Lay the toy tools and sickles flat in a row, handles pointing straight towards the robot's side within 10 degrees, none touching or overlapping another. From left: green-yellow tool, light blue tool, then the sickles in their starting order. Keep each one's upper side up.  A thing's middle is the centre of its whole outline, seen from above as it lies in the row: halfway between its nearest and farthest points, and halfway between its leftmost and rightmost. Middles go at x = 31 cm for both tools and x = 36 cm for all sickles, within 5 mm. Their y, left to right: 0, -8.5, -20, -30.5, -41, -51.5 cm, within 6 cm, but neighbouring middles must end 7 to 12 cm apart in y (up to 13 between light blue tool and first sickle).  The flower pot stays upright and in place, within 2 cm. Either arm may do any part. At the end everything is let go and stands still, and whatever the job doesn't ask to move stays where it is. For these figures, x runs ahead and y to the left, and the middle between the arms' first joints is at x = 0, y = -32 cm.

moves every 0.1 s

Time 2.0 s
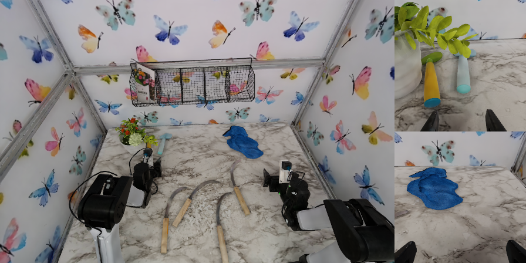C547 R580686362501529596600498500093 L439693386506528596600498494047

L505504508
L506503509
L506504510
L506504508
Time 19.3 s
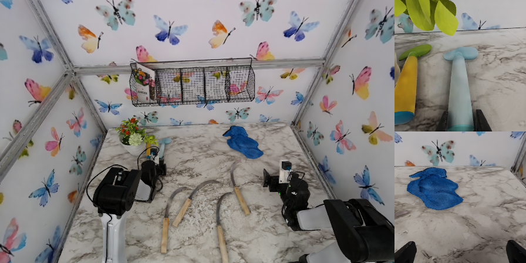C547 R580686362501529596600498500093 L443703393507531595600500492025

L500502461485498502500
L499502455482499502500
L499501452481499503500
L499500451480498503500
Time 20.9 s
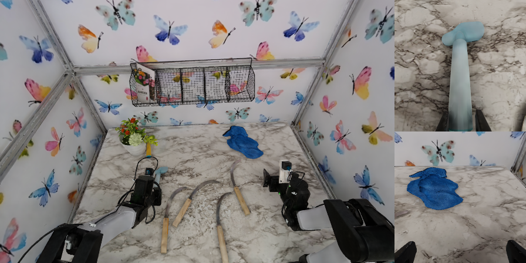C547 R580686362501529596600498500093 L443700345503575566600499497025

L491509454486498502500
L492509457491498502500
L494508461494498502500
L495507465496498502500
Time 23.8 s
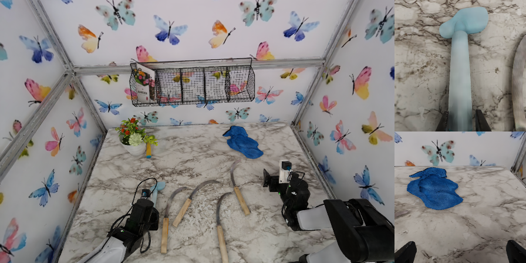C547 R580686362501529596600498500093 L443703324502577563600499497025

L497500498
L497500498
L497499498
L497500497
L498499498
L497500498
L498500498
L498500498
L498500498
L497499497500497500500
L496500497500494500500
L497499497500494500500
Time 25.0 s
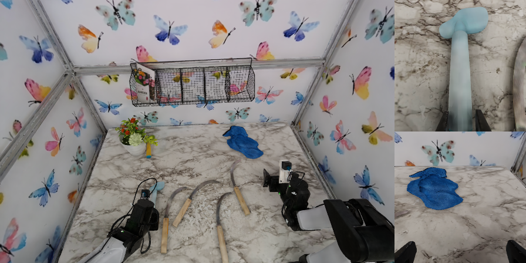C547 R580686362501529596600498500093 L443703324501577564600499500025

L498499498500495500500
L498499498500497501500
L498499499
L498499499
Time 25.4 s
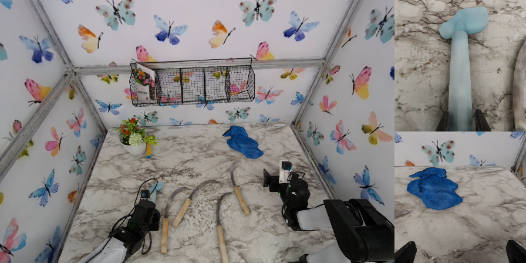C547 R580686362501529596600498500093 L443703323500577564600499502025

L498499499
L498499499
hold
hold
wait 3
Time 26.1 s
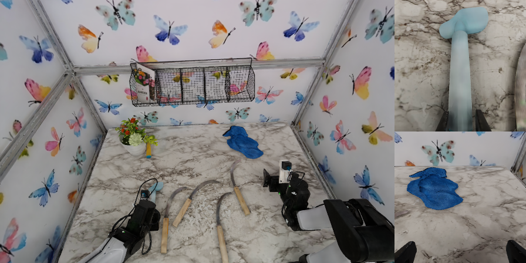C547 R580686362501529596600498500093 L442703323499577564600499503025

hold
hold
hold
hold
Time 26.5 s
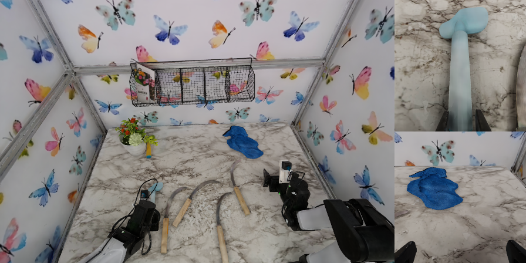C547 R580686362501529596600498500093 L442703323498577564600500503025

hold
L501499501500500499523
L501499501500500499523
L501499501500500499514
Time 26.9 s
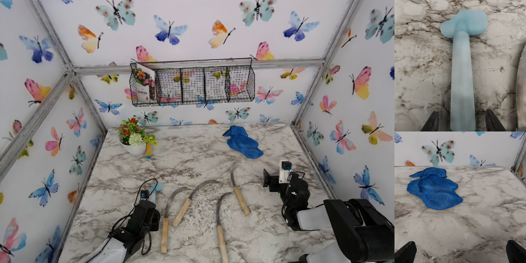C547 R580686362501529596600498500093 L442703323498577564600500503046

hold
L501499501
hold
L499494495497500501500
L496488490493500503500
L500474490493502502500
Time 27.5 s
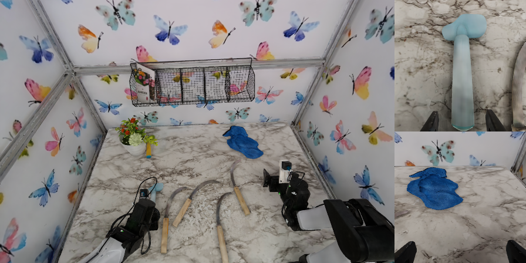C547 R580686362501529596600498500093 L442699323498578563600500504047

L503466491493504502500
L519468493490511502500
L533473495487517502500
L541484496485520503500
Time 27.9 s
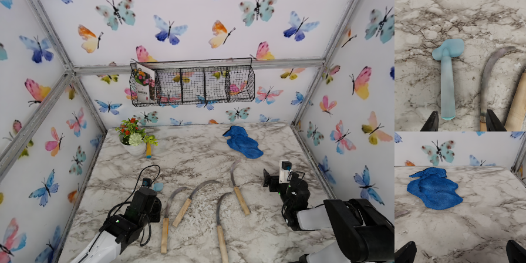C547 R580686362501529596600498500093 L450684325505579561600498494047

L540492497485520504500
L531500494487517504500
L532504497489518504500
L536508499489519504500
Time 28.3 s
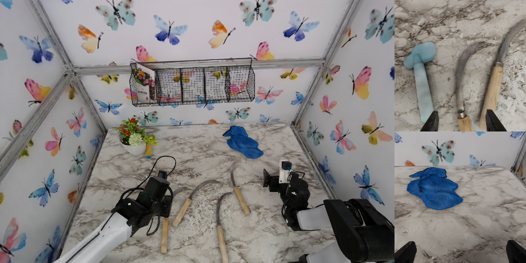C547 R580686362501529596600498500093 L461681327513585551598499478047

L531510500491516504500
L533513501491516504500
L533515501492517504500
L526513501493513503500
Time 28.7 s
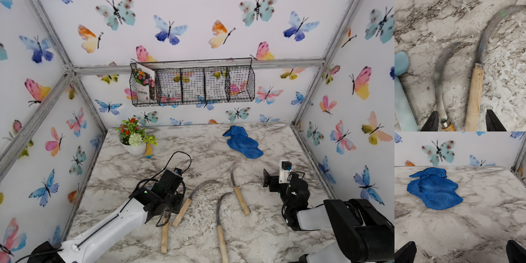C547 R580686362501529596600498500093 L471684329517589541593499464047

L524517501494512503500
L521518501496510502500
L521518502496510502500
L517519502497508501500
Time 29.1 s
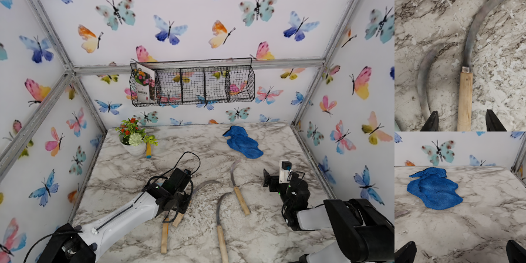C547 R580686362501529596600498500093 L477689330517592535590500457047

L512517503499506500500
L510516503500504500500
L508517501500504500500
L504519498498503501500
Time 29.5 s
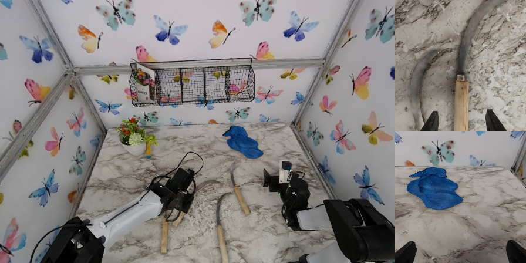C547 R580686362501529596600498500093 L479691332519591536589499455047

L501520495497503502500
L498521493497503502500
L497521492496502503500
L498519493496502503500
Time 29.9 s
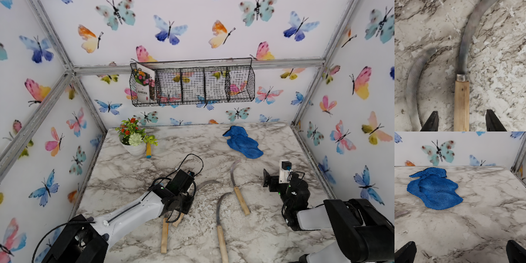C547 R580686362501529596600498500093 L479693331518592535589499455047

L499515494497502502500
L499513495498502502500
L499512495498502501500
L499512494498502502500
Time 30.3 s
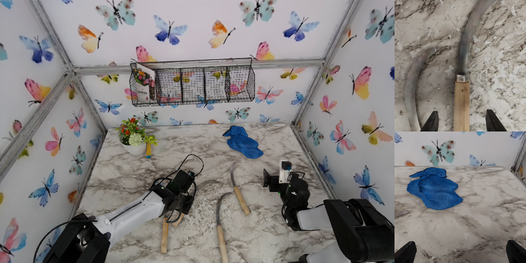C547 R580686362501529596600498500093 L479694331518592535589499455047

L499512494497502502500
L499511494497502502500
L499511494497502502500
L499511494497502502500
L499511494497502502500
L499511494497502502500
L499511495498502502500
L498508496
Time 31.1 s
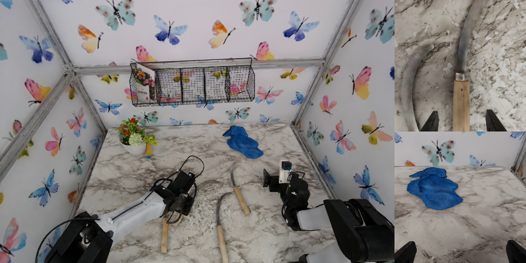C547 R580686362501529596600498500093 L479696330517593533589500454047

L499504498
hold
hold
L502507503501501499500
L504512505502501498500
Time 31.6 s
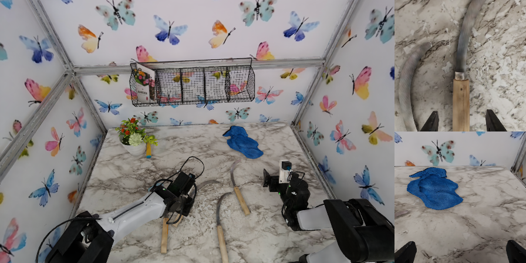C547 R580686362501529596600498500093 L479697330517593533588500453047

L503513505
L502513504
L502509504
L501509503
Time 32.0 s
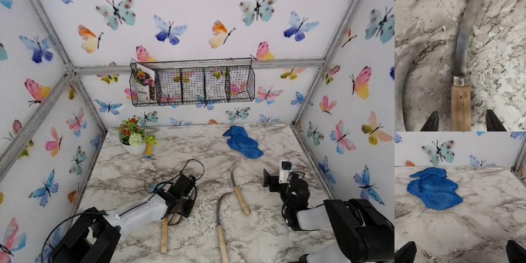C547 R580686362501529596600498500093 L479701331518592534588500453047

L500509503
L499508502500499500500
L498508501
L497509499499500501500
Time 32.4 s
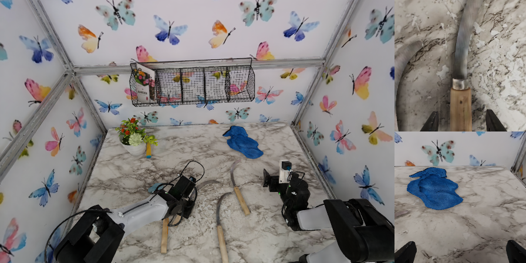C547 R580686362501529596600498500093 L479704331518592534588500453047

L497507499
L498505500
L499502501
L499502501
L499502501
L498502501
L498502500
L498501500
L498501500
L498502500
L498501500
L498501500
L498501500
L498501500
L498501500
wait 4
L500500500500500500495
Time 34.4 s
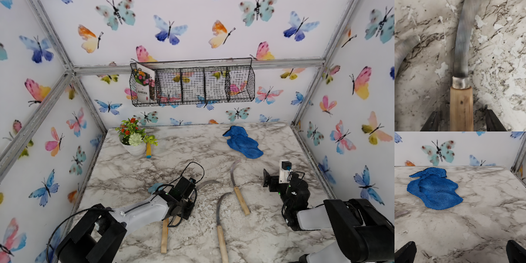C547 R580686362501529596600498500093 L479705330517593533588501452046

L500500500500500500495
L500500501500500500494
L500500501500500500494
L501500500500500500494
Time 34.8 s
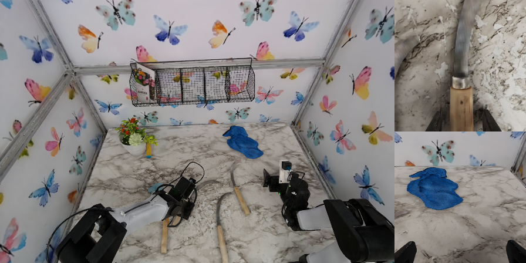C547 R580686362501529596600498500093 L479705330517593533588501452038

L501500500500499500494
L500500501500499500494
L500500501500499500494
L500500501500499500494
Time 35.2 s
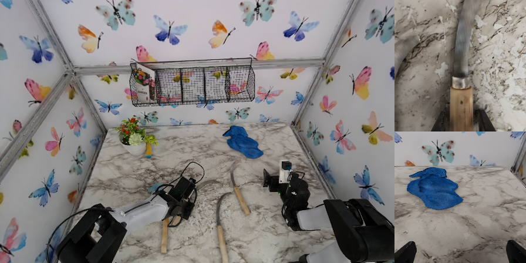C547 R580686362501529596600498500093 L479705330517593533588501452030

L501500500500499500494
L500500501500499499494
L500500501500499499494
L500500501500499499494
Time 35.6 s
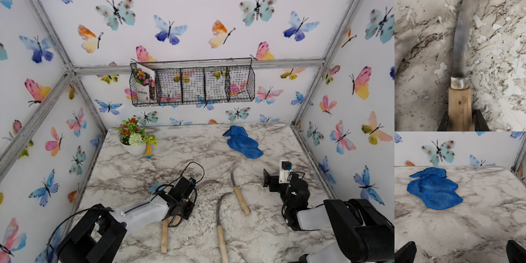C547 R580686362501529596600498500093 L479705330518593533588500452023

L501500500500500500494
L500500500500500500495
L500500500500499500495
L500500500500499500507
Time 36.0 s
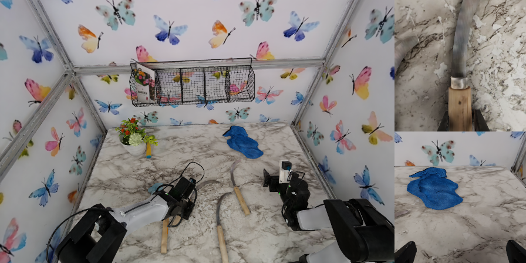C547 R580686362501529596600498500093 L479705330518593533588500452022

hold
L497490499499497501500
L494481498497494502500
L498476505498486501500
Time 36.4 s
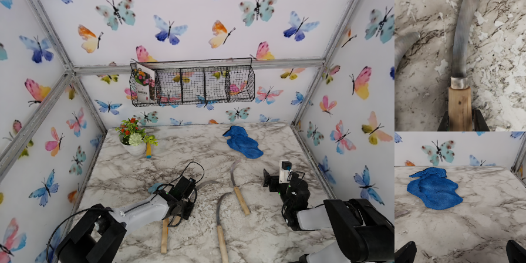C547 R580686362501529596600498500093 L479705329516594531589500454022

L503472513501480500500
L509475521503474499500
L511484522502471500500
L510493520500471501500
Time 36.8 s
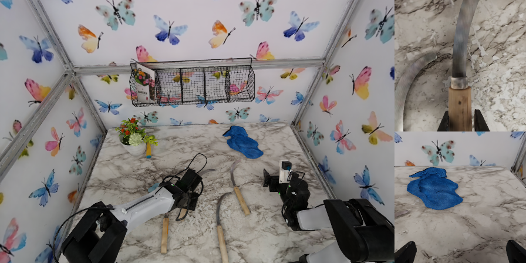C547 R580686362501529596600498500093 L483698335511593535597499474022

L507498518500472502500
L506497517501475501500
L508495518502478500500
L507500515502483500500
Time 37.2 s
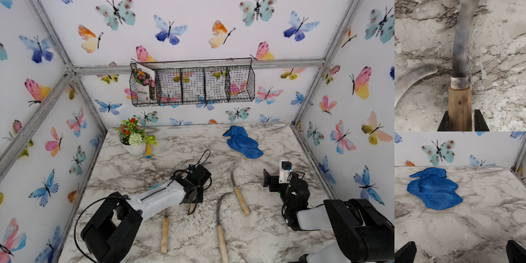C547 R580686362501529596600498500093 L486699341503593536600498496022

L505504512502488501500
L502507508502492501500
L503506507502494501500
L504501508503496500500
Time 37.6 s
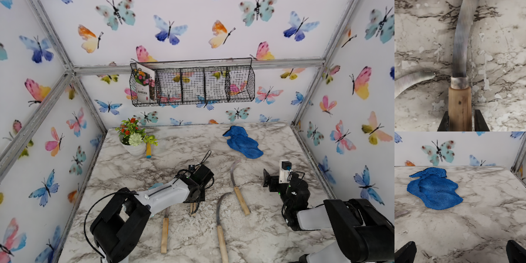C547 R580686362501529596600498500093 L487703342500594535600499503022

L503500507503497501500
L502500505503498501500
L501502504503499502500
L501504503
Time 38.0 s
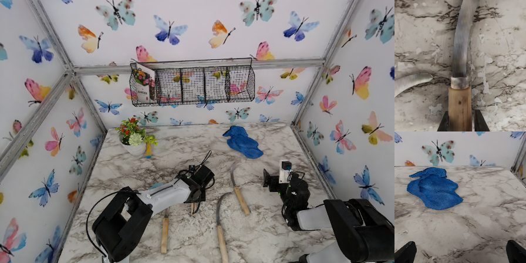C547 R580686362501529596600498500093 L487704342500593536600498504022

L499505502
L498504501
L497502501
L498501502
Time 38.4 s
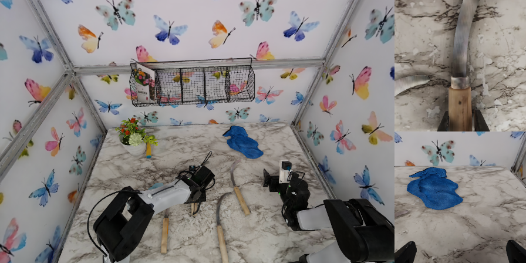C547 R580686362501529596600498500093 L488705343501593537600498503022

L498501501
L498501501
L498501501
L498501501
L498501501
L497501501
L498501501
L498500501
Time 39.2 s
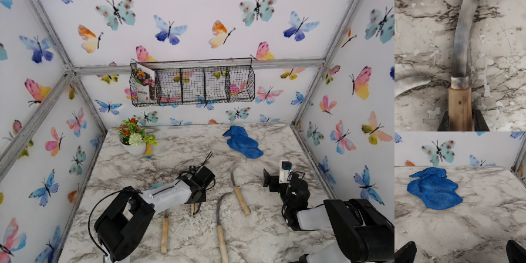C547 R580686362501529596600498500093 L487705343499593537600500504022

hold
hold
hold
R496509490492502500460 L499499500500499501530
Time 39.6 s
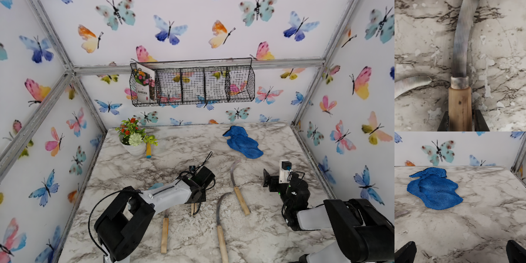C547 R580686362501529596600498500084 L487705343499593538600500504028

R491519479484503500460 L500499500500500501530
R482518468480504500474 L500500500499500500518
R479518460477505500495
R487521465479505500500
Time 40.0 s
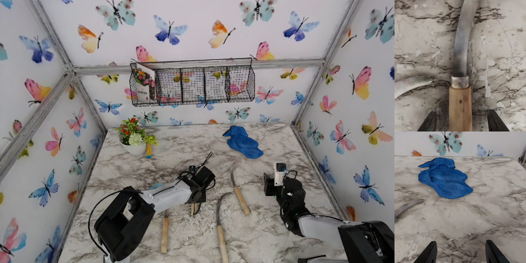C547 R572685355499539592600498502050 L487705343498592538600500504051

R490521464478506499500 L498493498498500501500
R488519463478506498500 L495487495497500502500
R483509465482505498500 L494483495497500503500
R481499467485505499500 L496472498499500502500
